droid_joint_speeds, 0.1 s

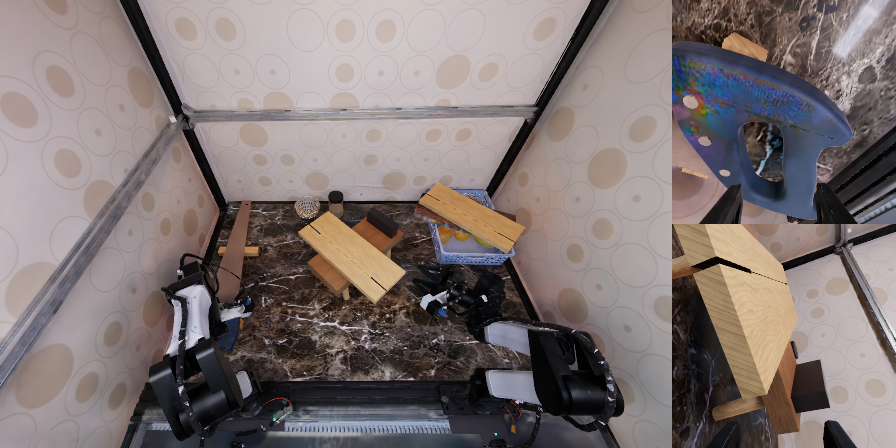R joints -2 76 14 54 -57 -78, 293 -172 164, 56 82 -7, 31 -13 94, 45. L joints 27 74 50 -65 -10 91, 161 422 94, -7 15 -99, -89 -46 -1, 44. Camera -121 74 891, 65 0 -76, -1 -100 -1

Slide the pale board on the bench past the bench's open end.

[0.06, 0.65, 0.04, 0.73, -0.38, -0.32, 0.54, 0.00, 0.03, -0.01, -0.01, 0.00, -0.01, 0.54]
